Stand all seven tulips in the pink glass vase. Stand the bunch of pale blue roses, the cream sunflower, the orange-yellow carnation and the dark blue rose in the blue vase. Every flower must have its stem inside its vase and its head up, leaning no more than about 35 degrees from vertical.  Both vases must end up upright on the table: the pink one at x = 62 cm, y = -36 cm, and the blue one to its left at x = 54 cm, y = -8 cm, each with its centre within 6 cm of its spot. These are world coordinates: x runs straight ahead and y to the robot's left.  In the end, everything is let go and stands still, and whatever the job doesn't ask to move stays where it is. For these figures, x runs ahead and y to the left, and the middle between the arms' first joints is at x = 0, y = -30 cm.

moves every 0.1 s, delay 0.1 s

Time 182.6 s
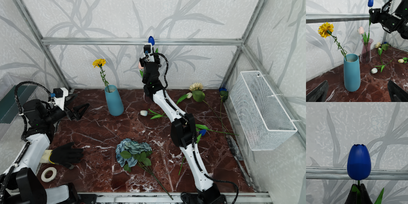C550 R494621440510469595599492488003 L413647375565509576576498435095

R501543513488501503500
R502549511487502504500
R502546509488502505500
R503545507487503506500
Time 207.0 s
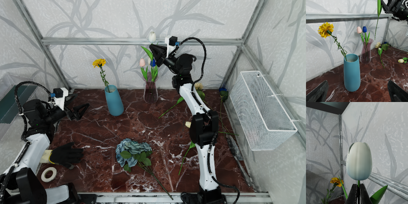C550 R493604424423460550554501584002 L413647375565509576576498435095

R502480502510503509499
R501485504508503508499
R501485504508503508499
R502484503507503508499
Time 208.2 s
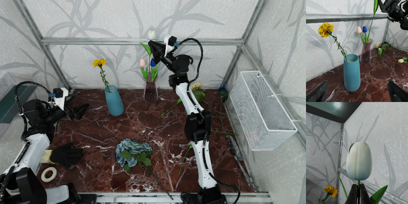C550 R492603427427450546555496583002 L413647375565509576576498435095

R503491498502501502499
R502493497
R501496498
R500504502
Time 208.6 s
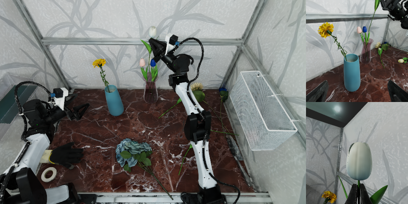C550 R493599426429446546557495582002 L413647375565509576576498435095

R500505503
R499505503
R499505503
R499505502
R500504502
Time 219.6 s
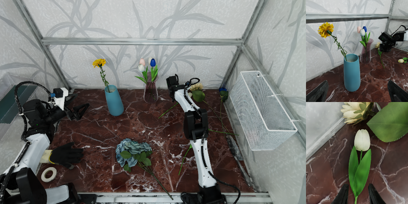C550 R545709429538579548569510428029 L413647375565509576576498435095

R500495500
R500495501
R499495501
R499495501
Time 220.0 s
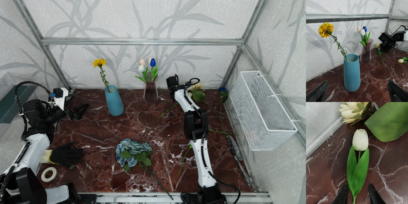C550 R546710428539579547568510428029 L413647375565509576576498435095

R499495501
R499495501
R499495501
R499495501
R501496502502500499500
R503497503
R507500507504502497500
R512501511506503495500
R515509515506503495500
R517517517504502496500
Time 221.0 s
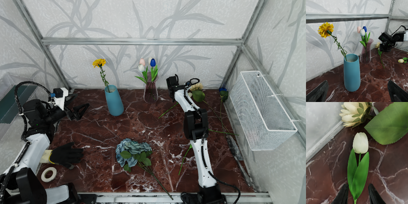C550 R547709430542576550567511427029 L413647375565509576576498435095

R517522516502501497500
R514529515
R511534514498499498500
R507535512497499498500
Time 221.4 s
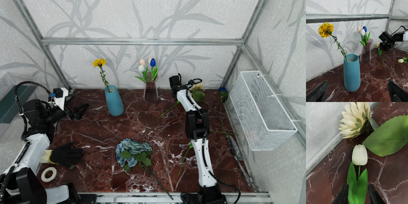C550 R552709434544573552566514426029 L413647375565509576576498435095

R505532509497499498500
R504529508497499499500
R505528506497499499500
R505529506497499499500
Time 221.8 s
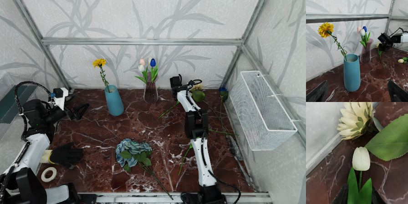C550 R553712437544573553566514426029 L413647375565509576576498435095

R506532505496499499500
R505531505496498499500
R503528503496498499500
R501526501496498499500
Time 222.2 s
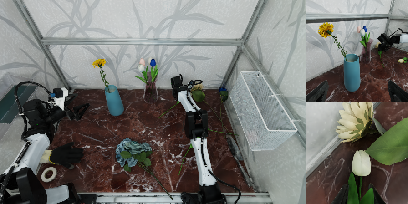C550 R555713437544573553566513426029 L413647375565509576576498435095

R500525502496498500500
R500525502496499500500
R499525501496499500500
R500525498496499500500
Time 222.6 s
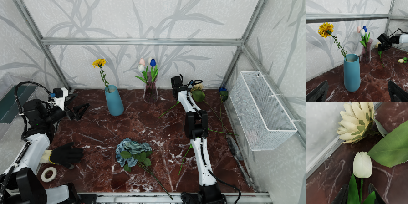C550 R554715439544572553566514426029 L413647375565509576576498435095

R500519496496499500500
R500510498
R500503501
hold
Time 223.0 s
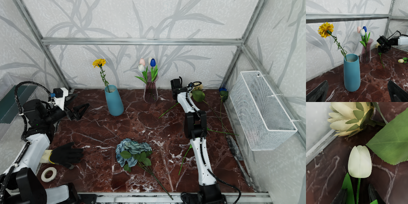C550 R555719437544574550567510426029 L413647375565509576576498435095

hold
hold
hold
hold
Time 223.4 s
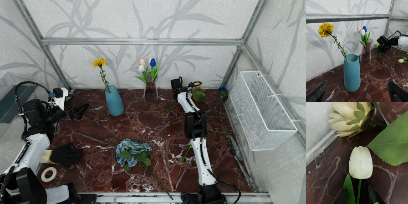C550 R555719438544574551567511426029 L413647375565509576576498435095

R499502499
hold
hold
hold
R500500499500500500472
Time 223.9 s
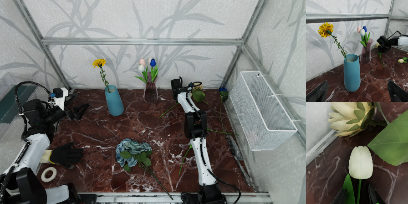C550 R555719438544574551567511426029 L413647375565509576576498435095

R500500499500500500472
R499500499499500500489
hold
R499499498
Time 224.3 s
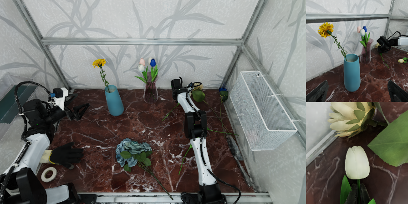C550 R555720438544574551567511426003 L413647375565509576576498435095

hold
R499497500
R499495501
R499488501
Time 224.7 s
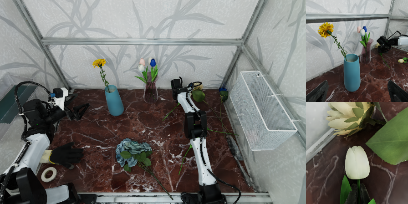C550 R555720437544575550567510426003 L413647375565509576576498435095

R499481500
R497467493
R495455485
R494441478503500500499
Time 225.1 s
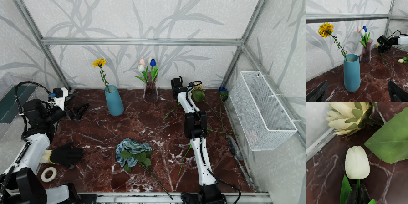C550 R555720435544577546567506426003 L413647375565509576576498435095

R493421478506501500499
R492426489509501501499
R493442497510501501499
R498465498507501500499
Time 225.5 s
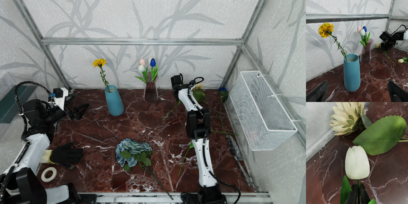C550 R553705430543576548567508427003 L413647375565509576576498435095

R501479498504501499499
R501480499504501499499
R500475502506501500499
R500475502506501500499
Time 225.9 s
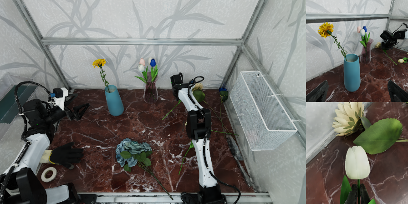C550 R553706429543577547567507427003 L413647375565509576576498435095

R501477502506501500499
R500482502505501499499
R500491502503501499499
hold
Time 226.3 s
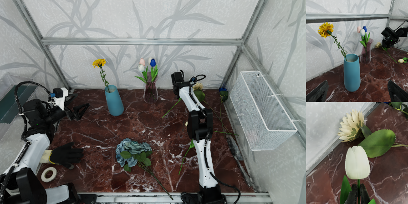C550 R553698429544574551567511426003 L413647375565509576576498435095

R500506500
R500507500
R501507500
R501506500
R500506500
R500506500
R500506500
R500506500
R500506500
R499501500501499500499
R497497499502499499499
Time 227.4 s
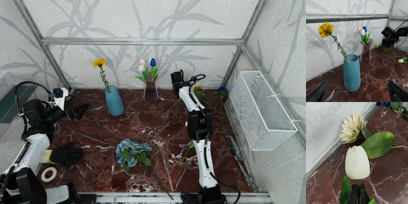C550 R553698429544573552567512426003 L413647375565509576576498435095

R492484497507497497499
R487465496513496496499
R481439496521493495499
R477414501529492494499
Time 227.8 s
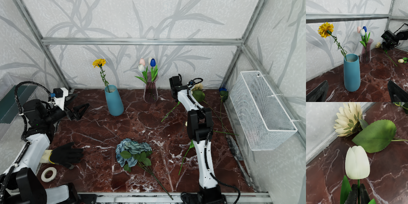C550 R550703425546572553569509428003 L413647375565509576576498435095

R484419506527494496499
R485419506528494496499
R485427503527494494499
R483430496526492492499
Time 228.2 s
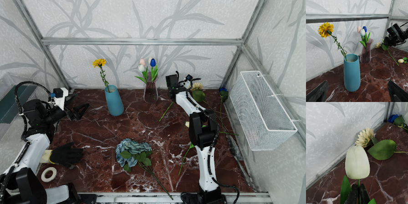C550 R545684425544555571575521437003 L413647375565509576576498435095

R478421496529491492499
R483430499525493495499
R485424499526494496499
R485423497527494495499
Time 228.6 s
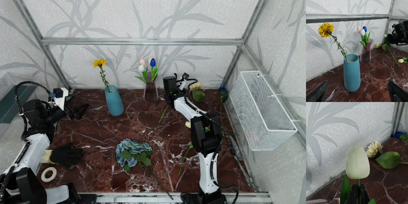C550 R538671424541537583581527448003 L413647375565509576576498435095

R482421493528492493499
R477415490530491493499
R483428492525493495499
R485425491526493496499
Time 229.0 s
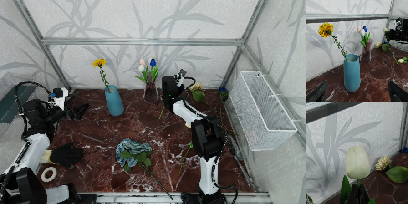C550 R531656423537516592586531460003 L413647375565509576576498435095

R485424489527493495499
R481419486529491493499
R476413484531490493499
R482427485525491495499
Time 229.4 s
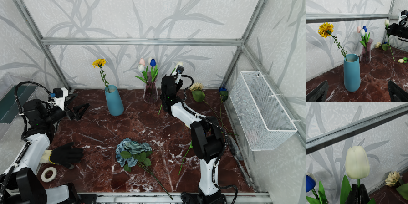C550 R527643422533495594590532471003 L413647375565509576576498435095

R482426483525491494499
R481422482526490493499
R477415481529489492499
R480426483525490494499
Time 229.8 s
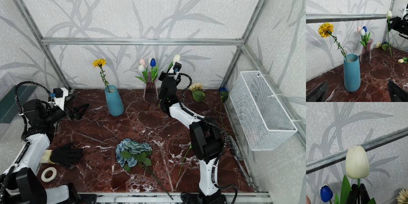C550 R522629420527476593593532482003 L413647375565509576576498435095

R479425482526490493499
R476430483526489491499
R472428484528488489499
R467432487529488489499
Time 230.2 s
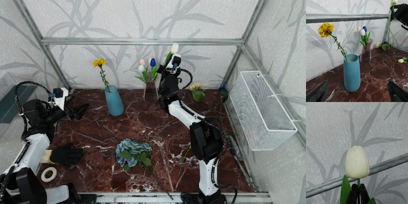C550 R517606416518450585595531498003 L413647375565509576576498435095

R465440490528489488499
R467465502525492491499
R471485511522494494499
R476499516518496496499
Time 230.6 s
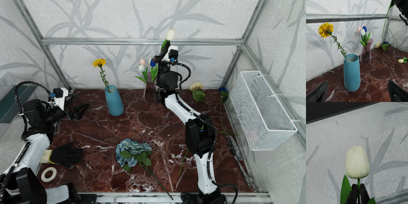C550 R511595417513432572595528510003 L413647375565509576576498435095

R481504512511497495499
R486502508508498495499
R491494503509499496499
R492490501511499497499
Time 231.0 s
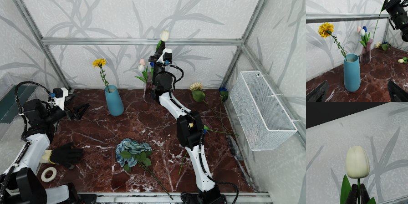C550 R507598422513426566595528513003 L413647375565509576576498435095

R491498505508499496499
R489505509505499495499
R488507511503499495499
R488506511503499495499
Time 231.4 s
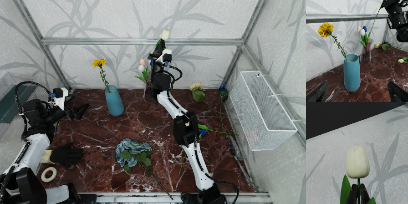C550 R507598423515421559594530516003 L413647375565509576576498435095

R488506511502499494499
R489505510501499493499
R488505510499499492499
R488505509498499492499
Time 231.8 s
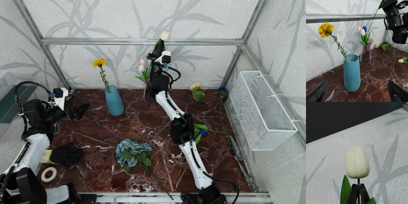C550 R506598424517419556593531518003 L413647375565509576576498435095

R489503507498499492499
R490503507498499492499
R490504507498499492499
R491504506498500493499
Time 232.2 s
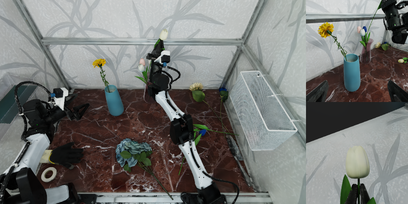C550 R505598424514419556594529518003 L413647375565509576576498435095

R494503505498500495499
R498503503
R500503502
hold
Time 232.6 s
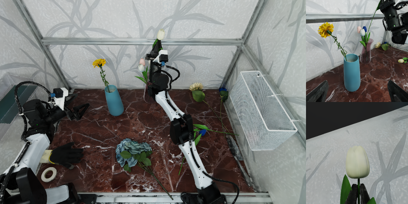C550 R502601427509420559595524518003 L413647375565509576576498435095

R505492495502501502499
R505490493503500502499
R505490493503500502499
R504492495502500502499
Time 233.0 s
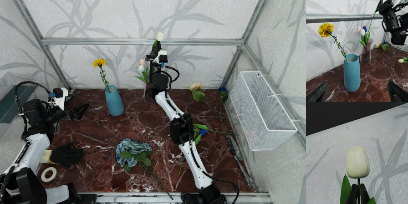C550 R502601427509420559596524518003 L413647375565509576576498435095

R503492495
R503493495
R503494496
R502494497
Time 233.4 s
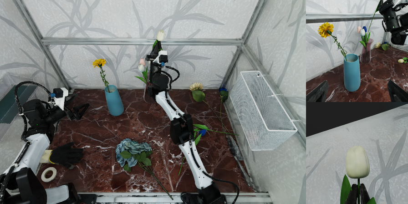C550 R503601426509419558595524518003 L413647375565509576576498435095

R502495497
R502495498
R501496498
R501497499
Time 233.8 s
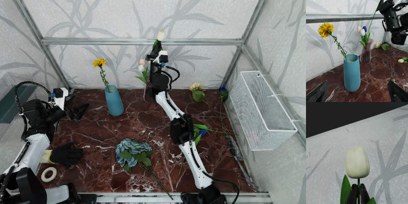C550 R503600426510419558595524518003 L413647375565509576576498435095

R500500501499501501509
R499503502498502500500
R497513508494505499500
R493525515490508497500
R491538522486511495500
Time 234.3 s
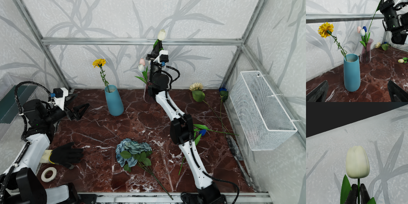C550 R504601427513420559596526514003 L413647375565509576576498435095

R490547527483513494500
R487547526484510494500
R483557530482509493500
R481567534480509492500
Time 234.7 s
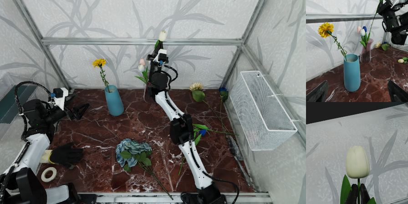C550 R505604429518426565597525502003 L413647375565509576576498435095

R482564532482507493500
R482563530483506493500
R483564528480505494500
R484566526477505496500
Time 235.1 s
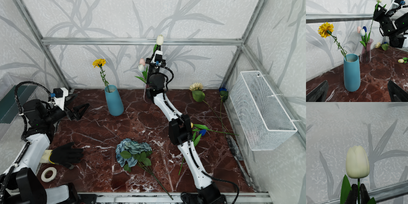C550 R503614435520435573597521492003 L413647375565509576576498435095

R485558521481504497500
R488545513481503500500
R492531505482502505500
R492536505478501506500
